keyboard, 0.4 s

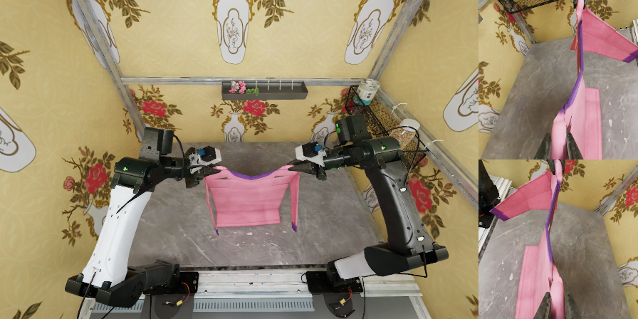R 161 474 370, -86 49 14, -3 -33 95, 12. L -72 475 363, 81 49 34, 20 32 -93, 12. Camera 877, 0 77 64, 100 0 0

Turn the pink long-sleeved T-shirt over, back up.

R> x12 L> x12
